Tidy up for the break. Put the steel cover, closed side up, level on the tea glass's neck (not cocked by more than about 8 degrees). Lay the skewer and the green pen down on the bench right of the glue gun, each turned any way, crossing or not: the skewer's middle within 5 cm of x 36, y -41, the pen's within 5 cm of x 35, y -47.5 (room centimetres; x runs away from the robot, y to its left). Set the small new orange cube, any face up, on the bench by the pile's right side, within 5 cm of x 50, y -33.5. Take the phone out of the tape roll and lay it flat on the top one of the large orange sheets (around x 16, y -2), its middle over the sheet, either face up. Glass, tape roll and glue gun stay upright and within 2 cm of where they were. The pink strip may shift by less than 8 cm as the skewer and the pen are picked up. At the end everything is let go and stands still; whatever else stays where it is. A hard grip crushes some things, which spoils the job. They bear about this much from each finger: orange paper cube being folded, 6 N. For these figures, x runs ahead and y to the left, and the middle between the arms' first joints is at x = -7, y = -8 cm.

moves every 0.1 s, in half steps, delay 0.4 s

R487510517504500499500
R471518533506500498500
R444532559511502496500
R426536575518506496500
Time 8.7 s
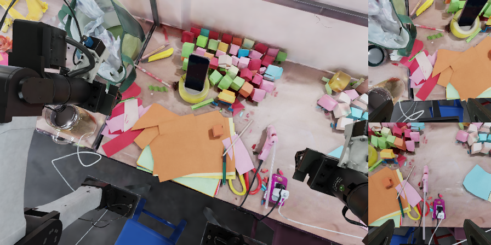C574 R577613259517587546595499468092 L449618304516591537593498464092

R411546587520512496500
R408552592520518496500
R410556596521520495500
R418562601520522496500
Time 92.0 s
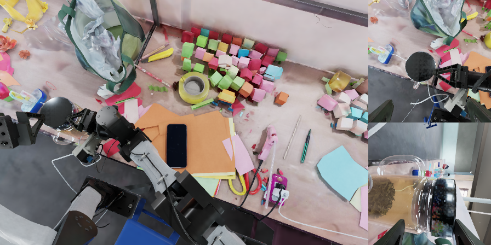C574 R413654293405522521480402509065 L408610284502582557600499498092

R559308495524500521500
R551300494529498524500
R530344496525498519500
R516386497522498516500
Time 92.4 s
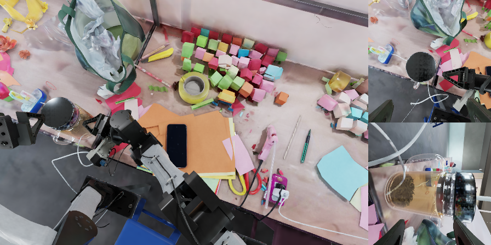C574 R424661291407530522473405517065 L408610284502582557600499498092

R504408501522498514500
R503410501522498514500
R503404503522500514500
R503404503522500514500
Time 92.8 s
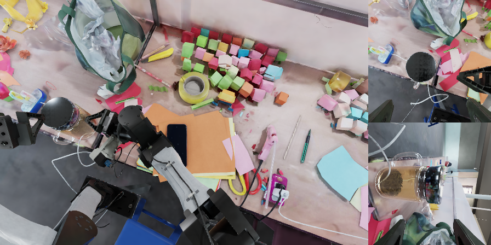C574 R431646290406526523477404514065 L408610284502582557600499498092

R503408503520500515500
R501424504516500511500
R500450506511500509500
R496474508506500504500
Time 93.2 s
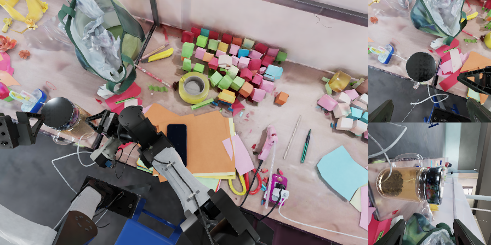C574 R432645289406525522477404513065 L408610284502582557600499498092

R497488505
R497492503
hold
hold
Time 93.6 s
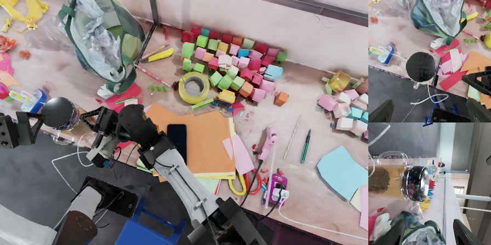C574 R432636290405519523482402506065 L408610284502582557600499498092

hold
R500504500
R500504500
R500504500
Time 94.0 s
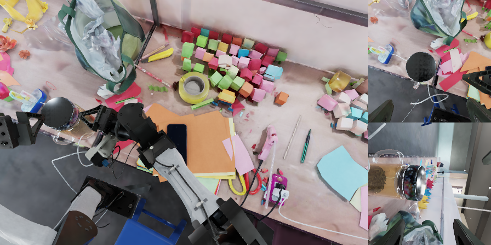C574 R432634290404518524483402505065 L408610284502582557600499498092

R500504500
R500504500
R500504500
R500504500
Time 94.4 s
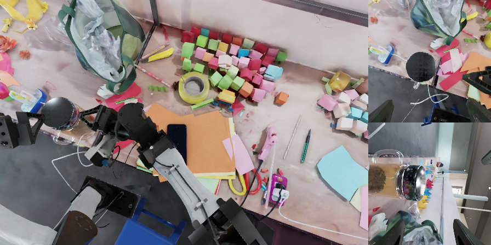C574 R432634290404518524483402505065 L408610284502582557600499498092

R500504500
hold
R500504500
R500504500
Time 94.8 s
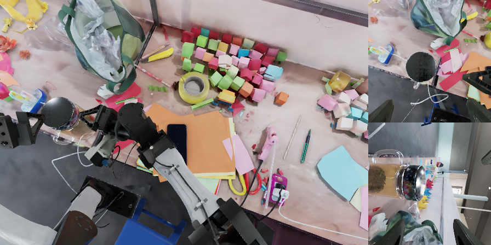C574 R432634290404518524483402505065 L408610284502582557600499498092

R500504500
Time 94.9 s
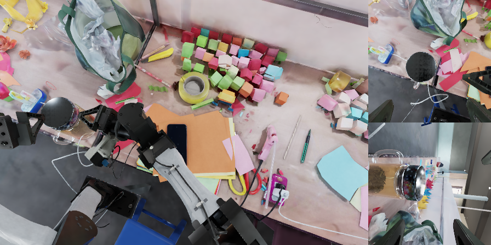C574 R432634290404518524483402505065 L408610284502582557600499498092

done
